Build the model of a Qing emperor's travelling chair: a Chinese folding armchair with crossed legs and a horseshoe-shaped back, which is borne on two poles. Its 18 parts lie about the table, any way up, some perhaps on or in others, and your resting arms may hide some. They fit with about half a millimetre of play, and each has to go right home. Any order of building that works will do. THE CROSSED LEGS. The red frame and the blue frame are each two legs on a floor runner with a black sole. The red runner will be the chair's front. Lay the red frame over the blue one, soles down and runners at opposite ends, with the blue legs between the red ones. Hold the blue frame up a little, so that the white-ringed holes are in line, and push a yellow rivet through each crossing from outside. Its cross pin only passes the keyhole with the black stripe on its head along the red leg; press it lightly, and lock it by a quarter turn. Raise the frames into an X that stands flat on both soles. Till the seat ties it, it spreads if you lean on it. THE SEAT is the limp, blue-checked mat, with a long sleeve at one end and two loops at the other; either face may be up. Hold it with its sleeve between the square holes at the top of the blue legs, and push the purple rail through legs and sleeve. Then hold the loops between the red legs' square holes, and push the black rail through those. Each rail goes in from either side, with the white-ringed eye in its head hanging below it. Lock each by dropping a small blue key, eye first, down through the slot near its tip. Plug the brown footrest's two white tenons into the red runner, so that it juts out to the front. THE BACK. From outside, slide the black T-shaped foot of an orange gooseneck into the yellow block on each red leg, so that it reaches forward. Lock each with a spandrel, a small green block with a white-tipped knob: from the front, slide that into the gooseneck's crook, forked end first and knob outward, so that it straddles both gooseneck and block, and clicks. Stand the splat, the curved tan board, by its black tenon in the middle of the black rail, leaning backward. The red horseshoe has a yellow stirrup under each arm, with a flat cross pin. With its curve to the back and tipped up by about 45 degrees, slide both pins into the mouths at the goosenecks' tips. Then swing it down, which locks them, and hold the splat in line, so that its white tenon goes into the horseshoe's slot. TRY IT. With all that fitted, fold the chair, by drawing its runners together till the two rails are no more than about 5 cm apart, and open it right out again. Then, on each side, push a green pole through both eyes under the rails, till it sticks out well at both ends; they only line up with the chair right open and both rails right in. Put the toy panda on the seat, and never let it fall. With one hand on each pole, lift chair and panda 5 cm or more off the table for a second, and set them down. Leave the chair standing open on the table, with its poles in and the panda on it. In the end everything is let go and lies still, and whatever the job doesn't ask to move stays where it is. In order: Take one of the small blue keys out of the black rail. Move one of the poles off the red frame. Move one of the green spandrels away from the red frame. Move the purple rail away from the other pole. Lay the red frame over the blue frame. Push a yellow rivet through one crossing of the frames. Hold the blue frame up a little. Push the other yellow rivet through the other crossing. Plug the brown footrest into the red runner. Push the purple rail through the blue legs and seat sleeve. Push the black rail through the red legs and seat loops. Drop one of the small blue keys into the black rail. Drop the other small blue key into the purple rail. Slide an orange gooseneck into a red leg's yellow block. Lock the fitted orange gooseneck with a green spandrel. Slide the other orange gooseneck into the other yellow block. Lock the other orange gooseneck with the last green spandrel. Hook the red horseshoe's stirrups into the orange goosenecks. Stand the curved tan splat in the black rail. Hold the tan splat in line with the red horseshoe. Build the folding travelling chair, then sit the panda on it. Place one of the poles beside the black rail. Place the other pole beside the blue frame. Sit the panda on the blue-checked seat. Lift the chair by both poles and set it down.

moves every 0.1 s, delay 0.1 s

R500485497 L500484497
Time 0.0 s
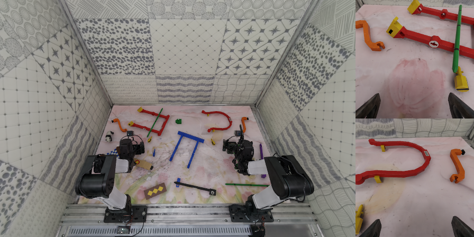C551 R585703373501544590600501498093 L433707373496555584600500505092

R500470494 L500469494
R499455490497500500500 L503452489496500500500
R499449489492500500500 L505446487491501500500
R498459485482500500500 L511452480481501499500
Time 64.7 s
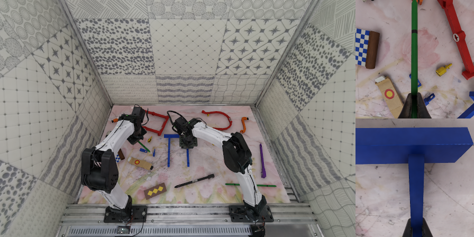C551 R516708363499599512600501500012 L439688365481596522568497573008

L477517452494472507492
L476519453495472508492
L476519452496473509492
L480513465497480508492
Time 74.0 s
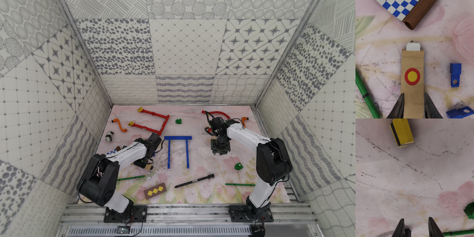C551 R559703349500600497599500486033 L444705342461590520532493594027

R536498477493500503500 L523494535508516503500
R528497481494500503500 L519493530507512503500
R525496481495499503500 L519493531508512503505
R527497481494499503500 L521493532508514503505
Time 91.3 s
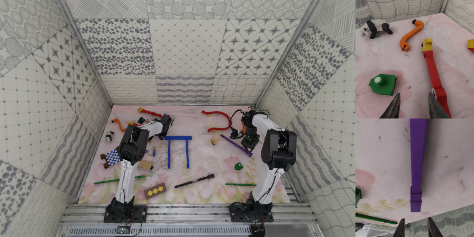C551 R610703356522595476570501571030 L441704394423552537541497591039

R500494502 L503505502494495498500
R500495502 L503506501493496498500
R499496502 L505506506495496497500
R499498501 L504506504495496497500
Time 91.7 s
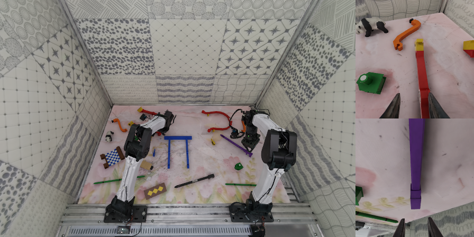C551 R610702356522595477571501571030 L444704400422553532536497593039

L502506501494497497500
L502506500494497497500
L502506499494498497500
L503506500495498497500
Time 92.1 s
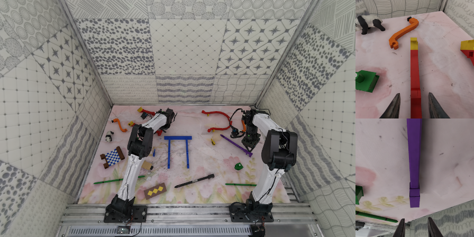C551 R610701356522595477571500570030 L445705404421554530534497594039

L503506500495498498500
L502506498495498498500
L501506495495499498500
L500506493495499498500
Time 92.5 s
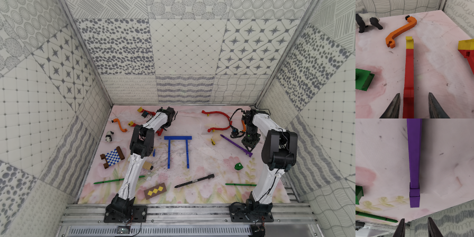C551 R610701356522595477571500570030 L446705406422555528532497595039

L500505494496499498500
L500505495496499498500
L500505495497499498500
L500505496497500499500
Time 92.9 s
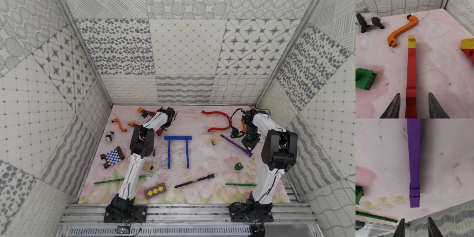C551 R610701356522595477571500570030 L446705405422556527532499595039

L500503497
L500503498
L500502498
L500502498
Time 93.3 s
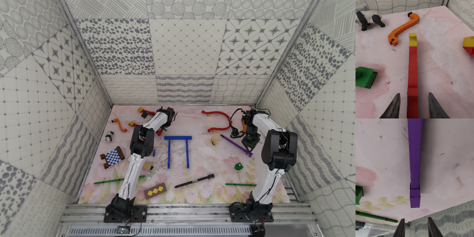C551 R610701356522595477571500570030 L446706404422557526531500595039

hold
hold
hold
hold
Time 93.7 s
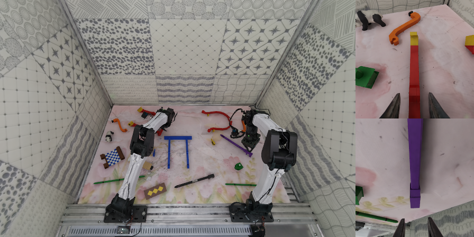C551 R610702356522595477571500570030 L445706404422557525531501595039

hold
L493503503
L487507506
L483508508
L483503511503499500500
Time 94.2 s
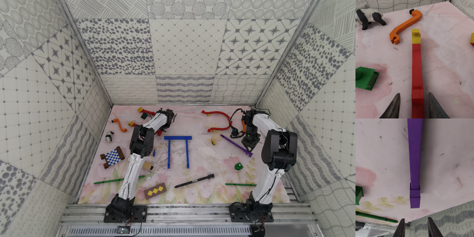C551 R610702356522595477571500570030 L443710403421557524531504595039

L489499511504500499500
L493497510505501499492
L495498509504501500492
L494496509504501500495
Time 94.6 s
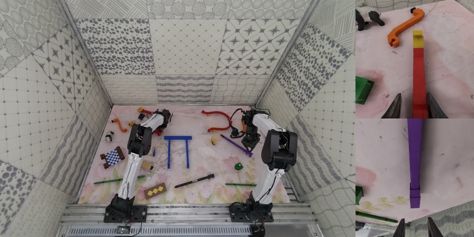C551 R610702356522595477571500570030 L439713404421557522530505595034

L493493510505500499500
L491494509505500499500
L492495507504500500500
L492495506503500500500
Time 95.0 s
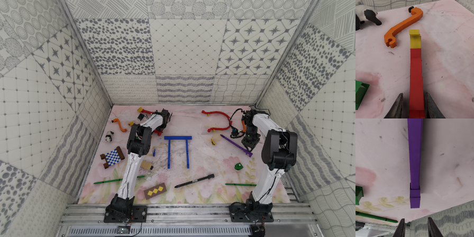C551 R610702356522595477571500570030 L438714405422557524531503595031

L493494506503499500500
L493494504
L494494504
L496494504
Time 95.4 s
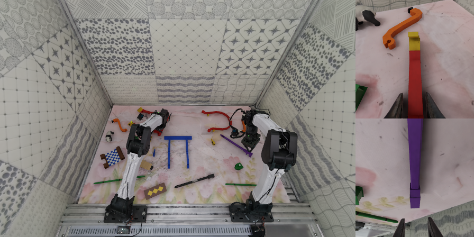C551 R610702356522595477571500570030 L437714406422557524531503595031

L497494503
L499495503
L500495502
L501495502
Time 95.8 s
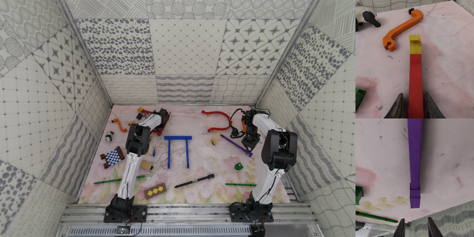C551 R610702356522595477571500570030 L436713406422557524530502595031

L502495502
L502495501
L501495501
L501495501
L501496501
L501496501
L501496501
L501496501
L500496501
L500498500
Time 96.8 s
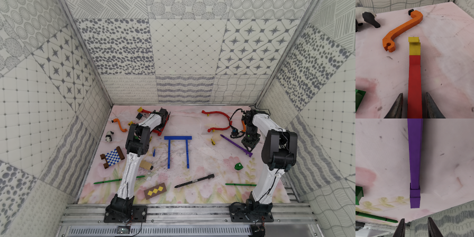C551 R610702356522595477571500570030 L436713407422557524530501595031

hold
hold
hold
L500501500500500500469
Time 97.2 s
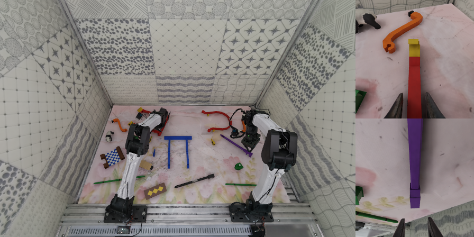C551 R610702356522595477571500570030 L436712407421557525530501595031

L500501500500500500469
L500501500500500500484
L500501500500500500484
L500501500500500500484
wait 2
L500491500
L500481500
L500471500
L500461500
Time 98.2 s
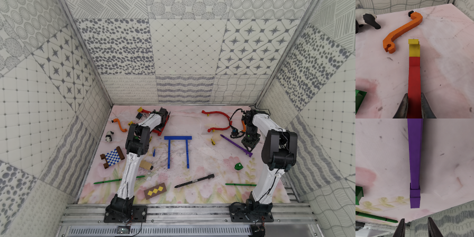C551 R610702356522595477571500570030 L436712407421557524530501595017

L500464501
L501469503504500499490
L501476504504499498490
L501482504504499499490
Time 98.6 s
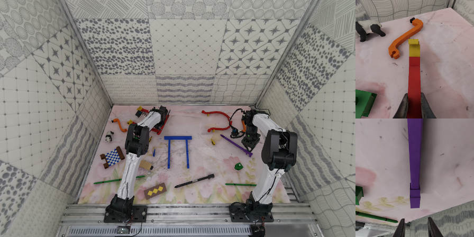C551 R610702356522595477571500570030 L435707406421557523531505595017

L501484504504499499490
L501487504505499498490
L501489504505499498490
L501490504504499498490
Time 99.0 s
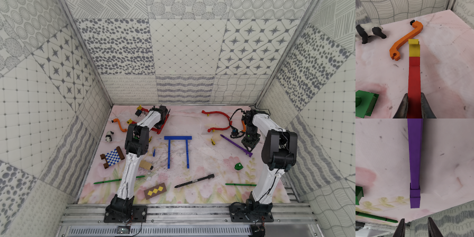C551 R610702356522595477571500570030 L435705406421557523531505595017

L501491504504499499490
L501494503503500499490
hold
hold
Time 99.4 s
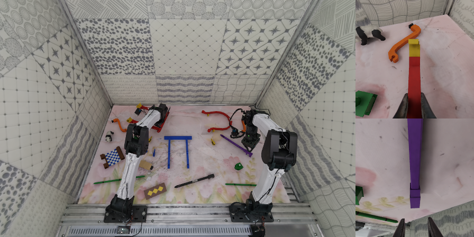C551 R610702356522595477571500570030 L436702407421557525531501595017

L500505499
L500507498
L500506499
L500504500
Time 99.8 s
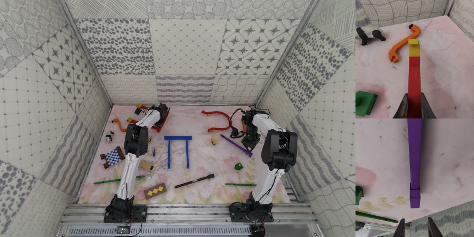C551 R610702356522595477571500570030 L435702407422557525531500595017

L500502501
hold
hold
hold
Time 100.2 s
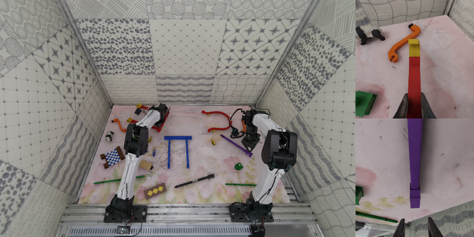C551 R610702356522595477571500570030 L435702407422557525531500595017

hold
L512501489499507498490
L523500480499515496490
L523497483500514495490
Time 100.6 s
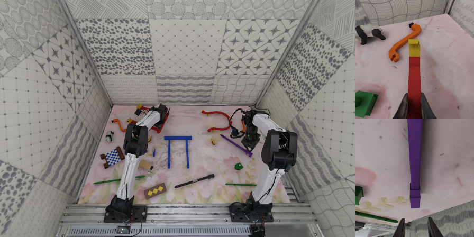C551 R610702356522595477571500570030 L435704404422557525533503594017

L533490492505518492490
L537489496508520491490
L538495486506524491490
L542496485504526492490
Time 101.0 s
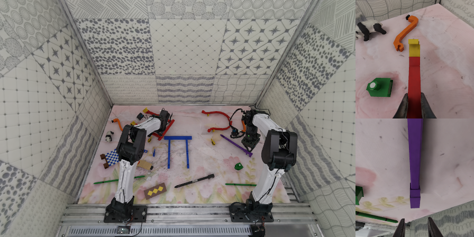C551 R610702356522595477571500570030 L442702395430560538549503587017

L545496488506527492490
L545495491507528492490
L544495490508528492490
L544494490508528493490
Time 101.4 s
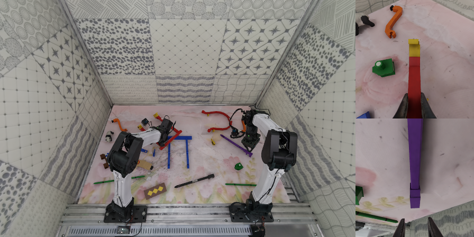C551 R610702356522595477571500570030 L451702386442563552568501573017

L545493491509528494490
L546492491509529494490
L546492491510529494490
L546491490511528495490
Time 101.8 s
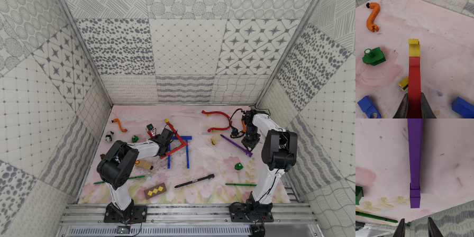C551 R610702356522595477571500570030 L462702376462562569587498550017

L547489490512528495490
L547488490513527495490
L538488497511521494490
L535487499511518494490
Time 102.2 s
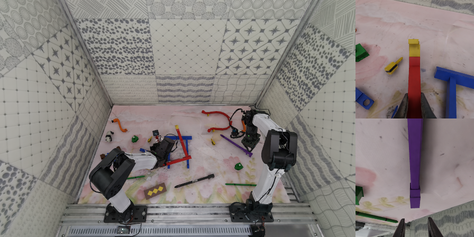C551 R610702356522595477571500570030 L471702369481557580597497526017

L532487500511517494490
L532488497510517494490
L529490497509515494490
L525492502508511494490
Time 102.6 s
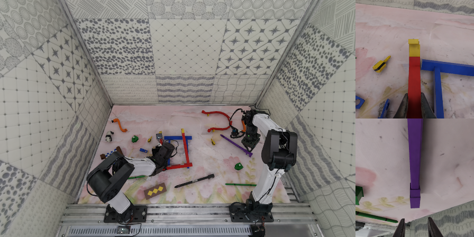C551 R610702356522595477571500570030 L476702366491553584599496513017

L521495504507508493490
L518498505506506493490
L517503505505505494490
L517507504503505495490
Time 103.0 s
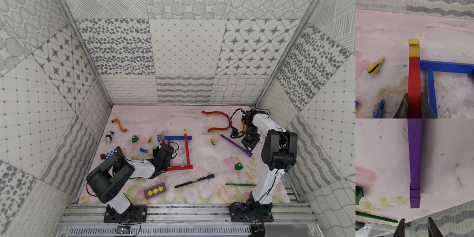C551 R610702356522595477571500570030 L479701365497549587600495507017

L516509503503505495490
L514506502502505495490
L514503503502505495490
L514501504502504495490
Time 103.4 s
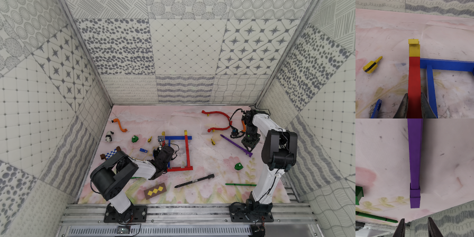C551 R610702356522595477571500570030 L479703365498549587600495505017

L514501504502504495490
L514501504502504495490
L514501503502504495490
L512500503502503495490
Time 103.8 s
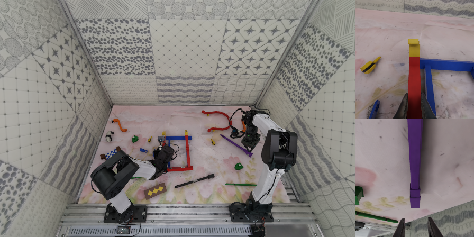C551 R610702356522595477571500570030 L480703365499549587600494504017

L509498503502502496490
L505497503502501497490
L503497502
L501498501
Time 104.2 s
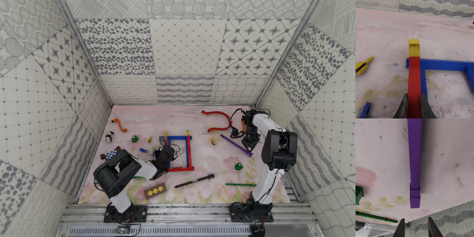C551 R610702356522595477571500570030 L483703365503547588600491502017

hold
hold
hold
L499505501
L499508501500500499490
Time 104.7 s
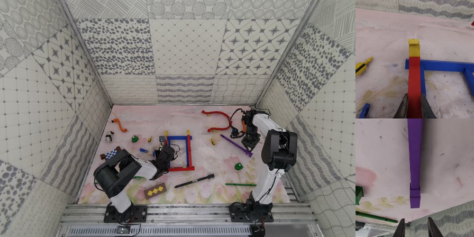C551 R610702356522595477571500570030 L483703366503547588600490501017

L498511501
L497510501
L498507500
L499506499
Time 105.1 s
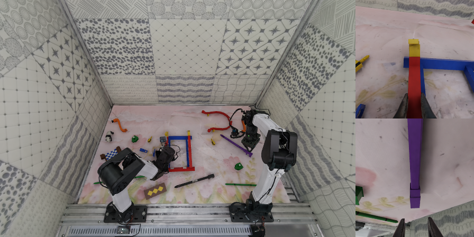C551 R610702356522595477571500570030 L484706366504547588599490501017

L500504499
L500504499
L499504499499499502490
L499505499499499504490
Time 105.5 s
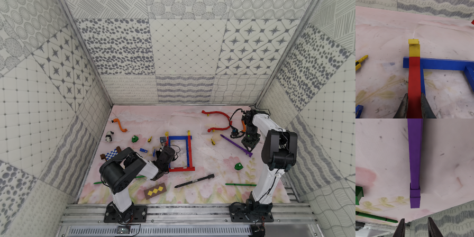C551 R610702356522595477571500570030 L484706366504546588599489501017

L500505499499499505490
L500505499498499506490
L499506499498499507490
L498507498498500508490
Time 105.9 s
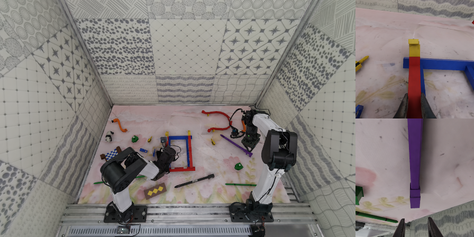C551 R610702356522595477571500570030 L484706366503546589600491501017

L498507498498500509490
L497508498498500509490
L497508498497499508490
L496509498497499506490
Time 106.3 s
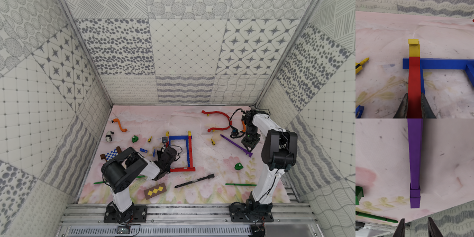C551 R610702356522595477571500570030 L485706366501545589600495501017

L496509498497499505490
L496508498497499504490
L496509498497499504490
L496509498497499504490
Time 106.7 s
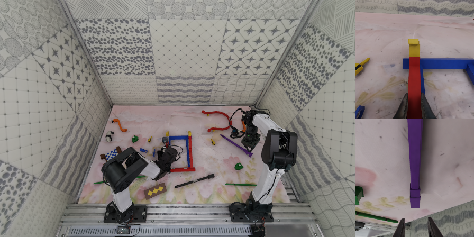C551 R610702356522595477571500570030 L485706366500545589600497501017

L496508498497500504490
L496508497497500503490
L496508497497500503490
L496508497497500503490
L496508497497500503490
L497508497497500503490
L497508497497501502490
L497508497497501502490
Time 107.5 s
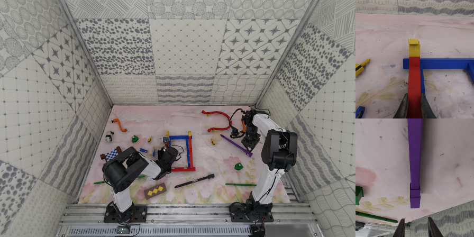C551 R610702356522595477571500570030 L485706367499545589600498502017

L498508497497501502490
L498508497497501502490
L496503497498500499490
L496498498498499496490
L495494498498499493490
L494489499498498490490
L494489499499498491490
L496488500501499493490
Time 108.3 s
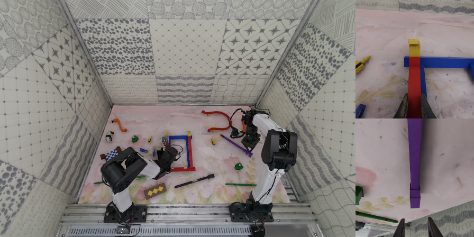C551 R610702356522595477571500570030 L484707366500548587600496503017

L499484502503499493490
L499484502504499493490
L499484502504499494490
L499484502504499494490
